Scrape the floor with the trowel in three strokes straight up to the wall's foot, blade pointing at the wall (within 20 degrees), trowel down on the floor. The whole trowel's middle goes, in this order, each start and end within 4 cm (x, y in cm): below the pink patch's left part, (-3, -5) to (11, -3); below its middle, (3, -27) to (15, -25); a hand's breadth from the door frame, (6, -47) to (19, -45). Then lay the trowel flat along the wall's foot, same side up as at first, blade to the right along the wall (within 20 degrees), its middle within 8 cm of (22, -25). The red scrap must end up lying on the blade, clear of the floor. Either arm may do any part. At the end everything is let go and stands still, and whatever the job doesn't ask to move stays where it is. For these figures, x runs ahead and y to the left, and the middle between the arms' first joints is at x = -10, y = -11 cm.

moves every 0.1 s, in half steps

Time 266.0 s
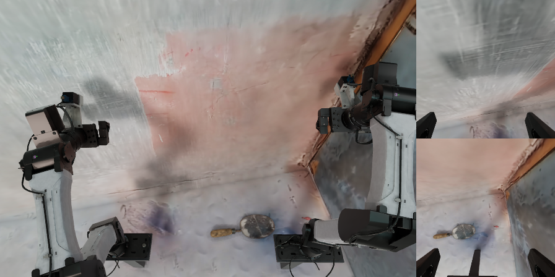C556 R590646361501589546600499500095 L411648364499557582600500501095

R479540490495510503500
R456580481491520504500
R434618469487532506500
R430624469489544505500
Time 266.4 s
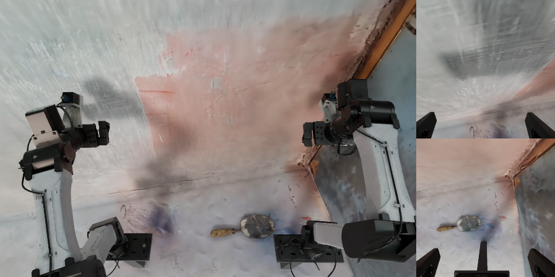C556 R581661355500593536600501496095 L411648364499557582600500501095

R435624478493554504500
R437626484496560505500
R438628485496562505500
R435628485499562506500
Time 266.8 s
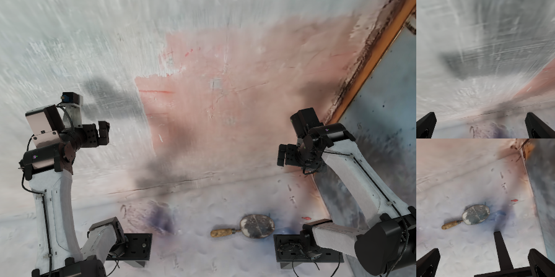C556 R568685348506597524597500476095 L411648364499557582600500501095

R432628487499564506500
R429636486497564507500
R426638486495564508500
R424638485495562508500
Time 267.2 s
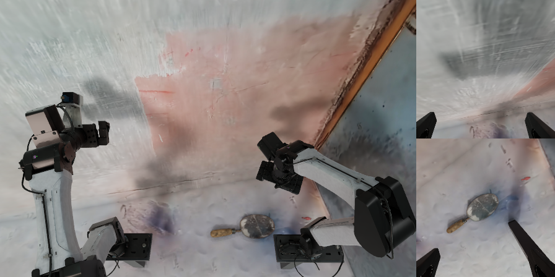C556 R557708342511599513589496454095 L411648364499557582600500501095

R419638486497560509500
R415640483496560512500
R410642479494560513500
R408642476493558514500
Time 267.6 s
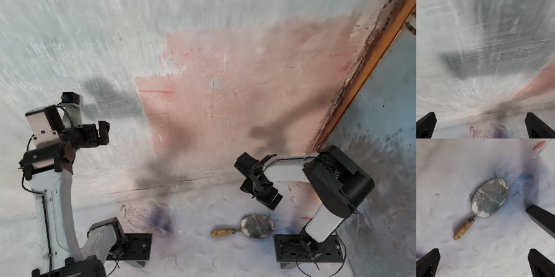C556 R547729338513599505577493437095 L411648364499557582600500501095

R404644474491558515500
R403642472491556515500
R399640477492556517500
R396640479492554517500
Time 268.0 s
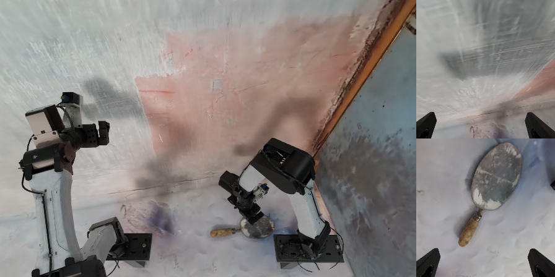C556 R533756331510599494558489420095 L411648364499557582600500501095

R415638483493546514500
R437636484493536512500
R464614488495526508500
R482594490496516505500
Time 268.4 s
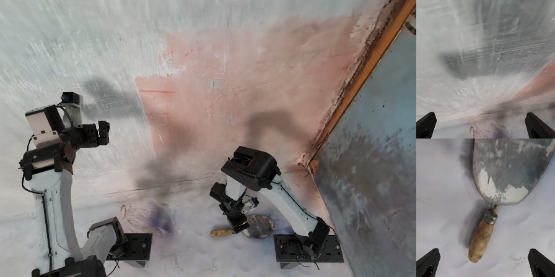C556 R524776330504599490546489412095 L411648364499557582600500501095

R490554492497510502500
R496526493498506501500
R503508491
R508506487497502495500
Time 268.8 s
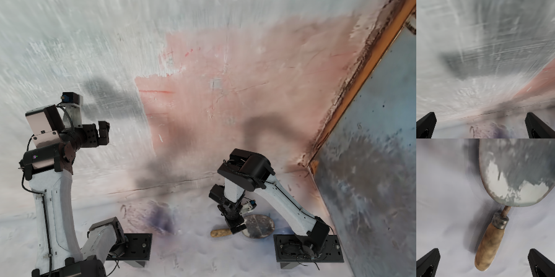C556 R521782331499600491543492410095 L411648364499557582600500501095

R514506484494502494500
R515506483493502493500
R515506483493500493500
R515506486496500493500
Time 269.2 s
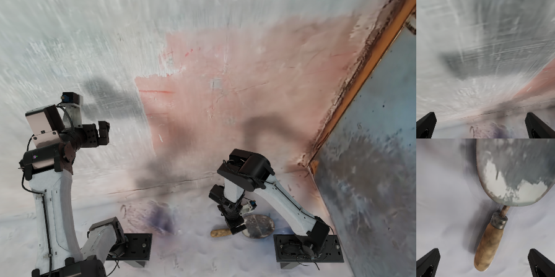C556 R521782330500600491543491410095 L411648364499557582600500501095

R511504488497500495500
R509502492
R507500496
R505500497
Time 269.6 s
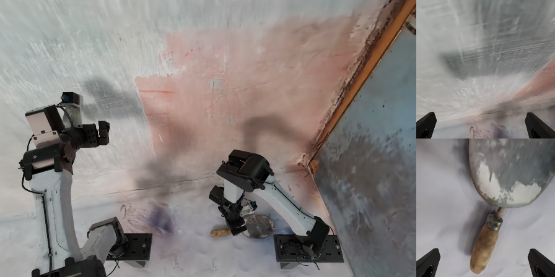C556 R522782329502599489542489410095 L411648364499557582600500501095

R503500498
hold
hold
hold
R501518490500496500471
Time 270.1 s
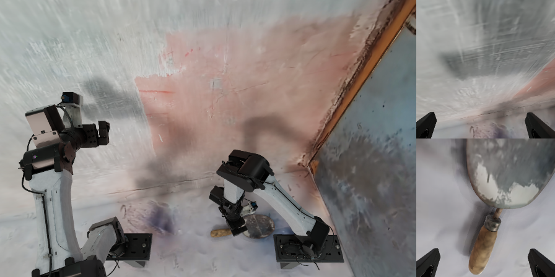C556 R523783328502599489542489410089 L411648364499557582600500501095

R498536482500492500471
R496554479500490500485
R487560484502490503500
R478552500504494507500
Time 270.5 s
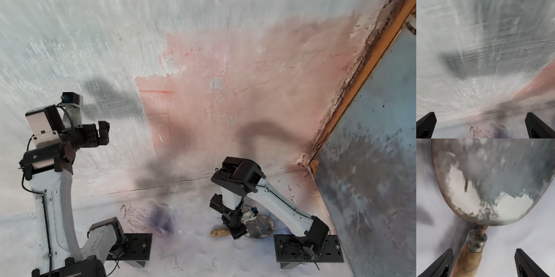C556 R526790323507599486546485412067 L411648364499557582600500501095

R476544511505496508500
R477526515505498508500
R478512514505498508500
R482502512504498507500
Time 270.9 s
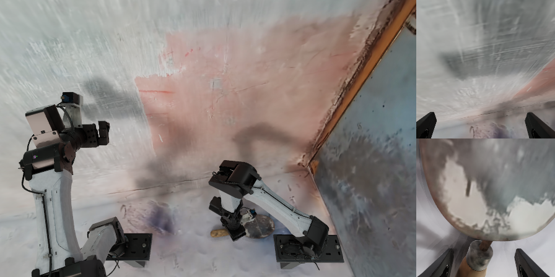C556 R525795323505599487547486413067 L411648364499557582600500501095

R485500510504498507500
R485500510503498505500
R487500509503498505500
R488500508
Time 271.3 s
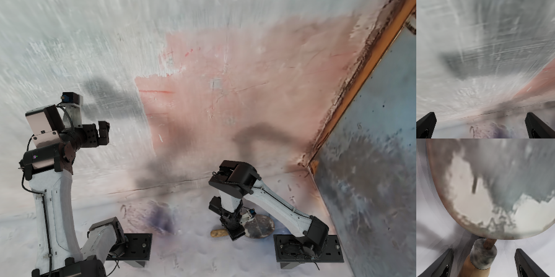C556 R524796324504599488547488413067 L411648364499557582600500501095

R492500505
R493500504
R497500502
hold
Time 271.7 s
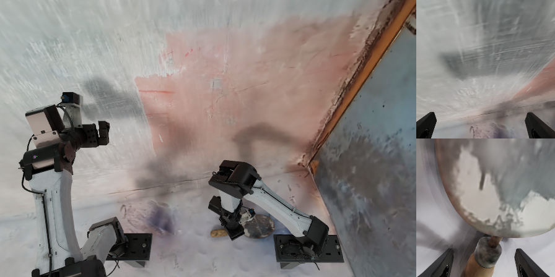C556 R523796324503599489547489413067 L411648364499557582600500501095

hold
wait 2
R500500500500500500460
R500500500500500500460
R500500500500500500460
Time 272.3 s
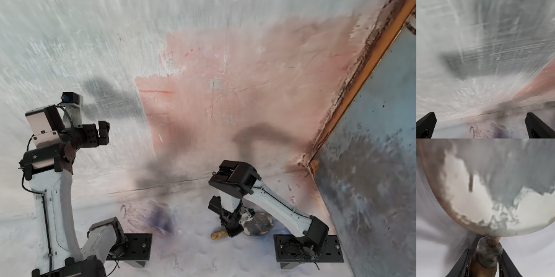C556 R522796325503599489548489413030 L411648364499557582600500501095

R501500502500500500469
R502500499500500500473
R502500499500502500473
R502500499500502500473
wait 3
R502472499500500500490
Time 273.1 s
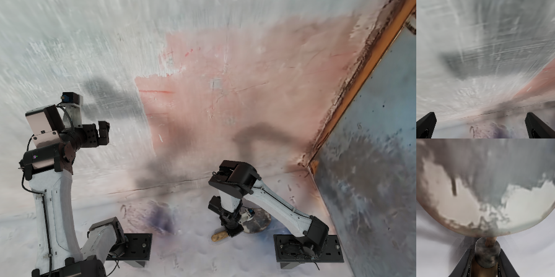C556 R522796325503599489548489413028 L411648364499557582600500501095

R499444498500498500490
R482426488500480500490
R459416484501464502490
R438438474502444503490
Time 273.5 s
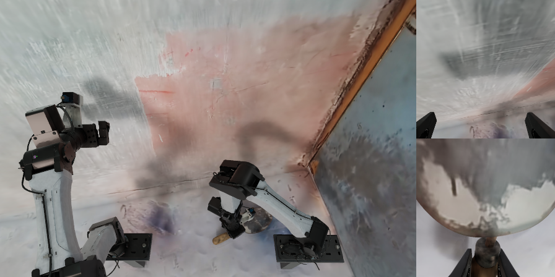C556 R521788321504599488556488418028 L411648364499557582600500501095

R434460464502430503490
R446478457501424497490
R452484455501422494490
R454488458501422494490
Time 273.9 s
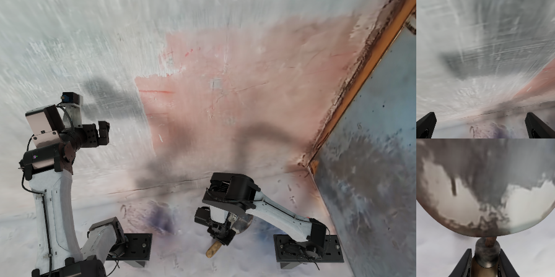C556 R510785313505599490583491445028 L411648364499557582600500501095

R458492461504422495490
R462496460505420492490
R468500459506420491490
R469502460506418491490
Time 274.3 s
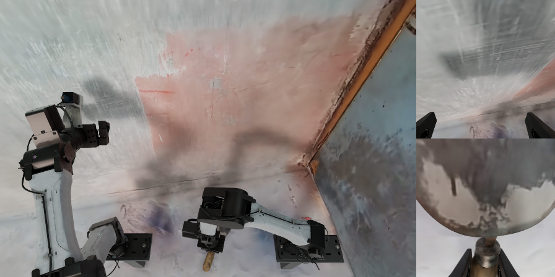C556 R500785304506599492598492482028 L411648364499557582600500501095

R468500461506418491490
R464500466507420493490
R460500468508422495490
R476496485508444495490
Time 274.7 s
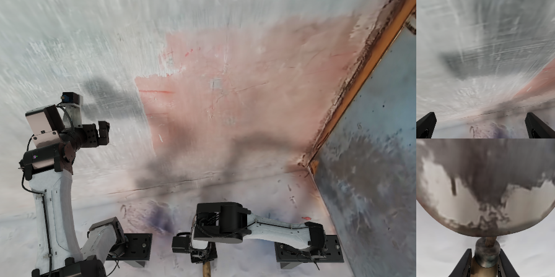C556 R493787295509600495598493520028 L411648364499557582600500501095

R493496500508466495490
R505494516507484493490
R509494521507494493490
R501496521507496496490
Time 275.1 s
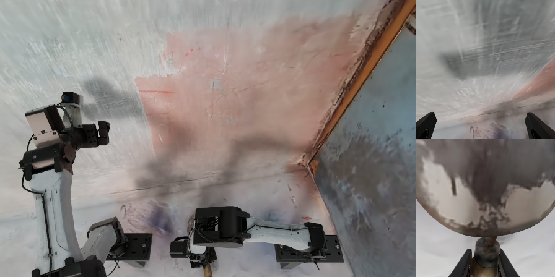C556 R494787293511599496595491530028 L411648364499557582600500501095

R496494519508498497490
R493496519507498500490
R494496513
R497498507
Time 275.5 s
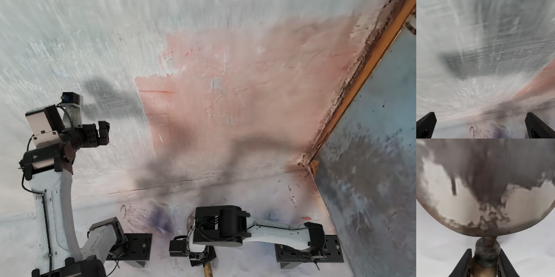C556 R493786296512599499594489531028 L411648364499557582600500501095

hold
hold
R497498499
R497498499
R497498499
R497498499
R496498498
R497498499
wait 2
R497518499496502500490
R494536499493502500490
R495546503492502498490
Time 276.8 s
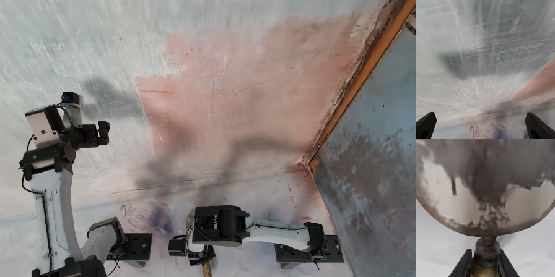C556 R492788297511599500595489530028 L411648364499557582600500501095

R503548505489500498490
R508534519491498497490
R505522533492498498490
R495512555492498498490
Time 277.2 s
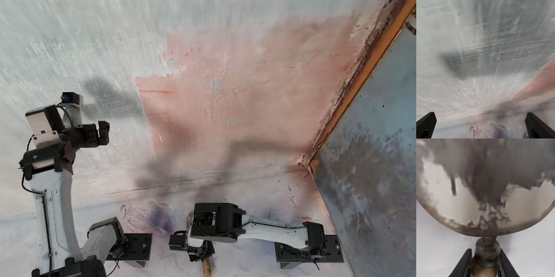C556 R491793302512599497595489530028 L411648364499557582600500501095

R495508570490498499490
R498508582491496497490
R505510585490494495490
R507510581491492494490
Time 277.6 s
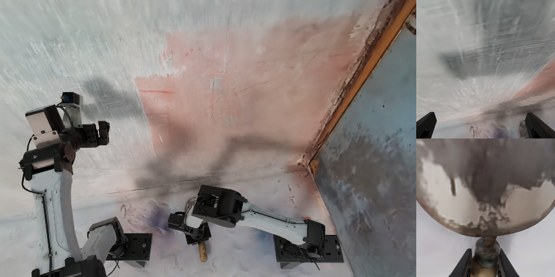C556 R488792315510599496596491527028 L411648364499557582600500501095

R508510576490492492490
R512510559491492494490
R513512546493492493490
R517512522494492494490
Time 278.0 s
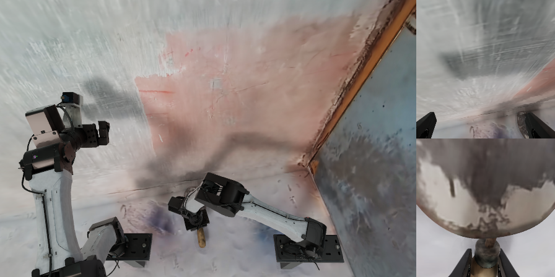C556 R486792329510599495596492528028 L411648364499557582600500501095

R515514509496492493490
R524492489497494495490
R528468477
R552458466
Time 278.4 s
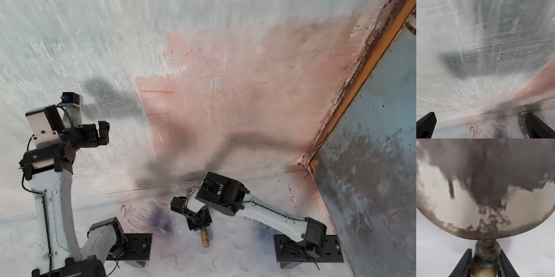C556 R493792329516599494594487531028 L411648364499557582600500501095

R557446463
R566452469502500511490
R574464471504500517490
R594480468504500517490
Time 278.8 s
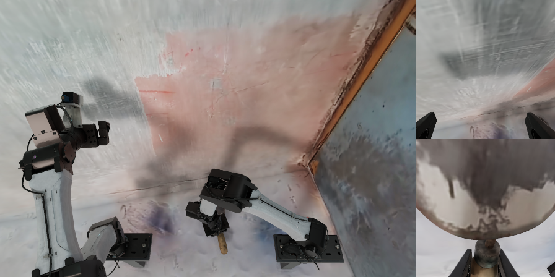C556 R512786320520598492593483531028 L411648364499557582600500501095

R607490466502500518490
R609496470502500518490
R604496473503500519490
R578502480504498521490
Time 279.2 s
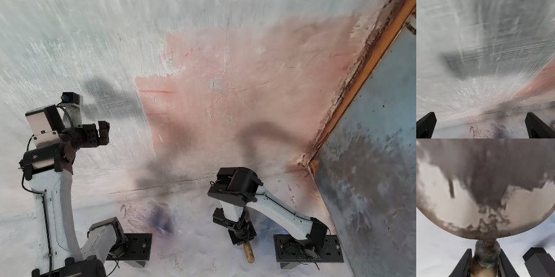C556 R536785313523597490593481530028 L411648364499557582600500501095

R558508486505498523490
R522528498504496521490
R504550502502496518490
R498554504498496511490
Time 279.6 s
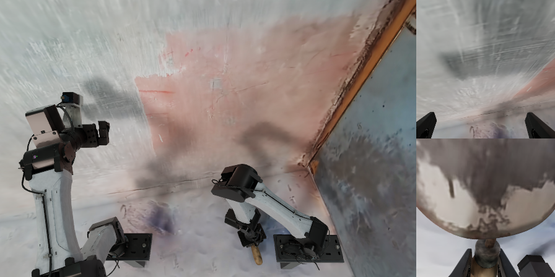C556 R545789312516598492594487530028 L411648364499557582600500501095

R498546504493498507490
R496526519492498505490
R496516531492498505490
R506508539488496500490
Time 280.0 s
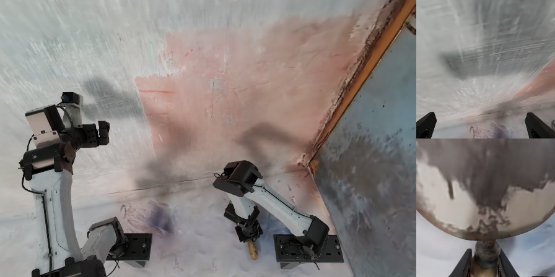C556 R542794319511599493595491529028 L411648364499557582600500501095

R513504539486494497490
R516500547485492495490
R514498551485492495490
R513496553485492495490
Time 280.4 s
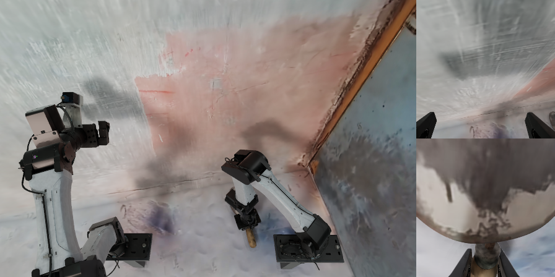C556 R542795332512599492596491528028 L411648364499557582600500501095

R510494553485492495490
R509492539485490495490
R507492529489490498490
R507494510490492499490
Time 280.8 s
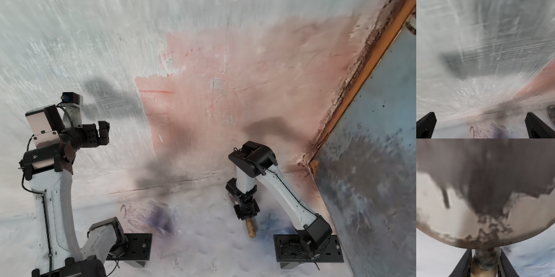C556 R543795341514598489595490529028 L411648364499557582600500501095

R502494503494494502490
R506472494
R511450483500498504490
R534440478
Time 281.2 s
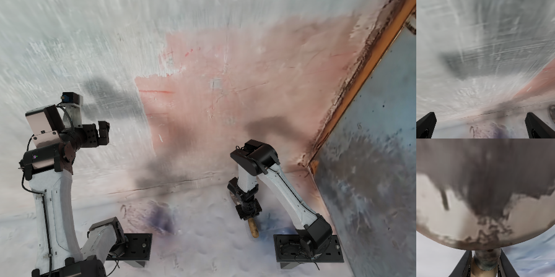C556 R546791338516598487594489531028 L411648364499557582600500501095

R551442483503500505490
R586466492504502507490
R612482499507500507490
R629490497507498507490
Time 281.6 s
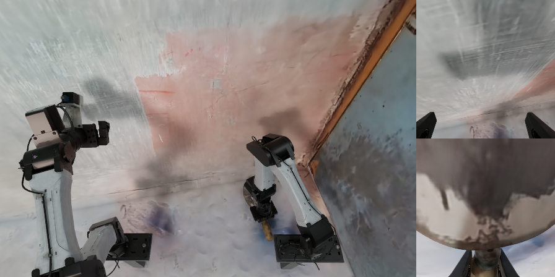C556 R562786334515598484596490526028 L411648364499557582600500501095

R638492492509494506490
R630496476509488506490
R624500460509484506490
R599510447505480504490
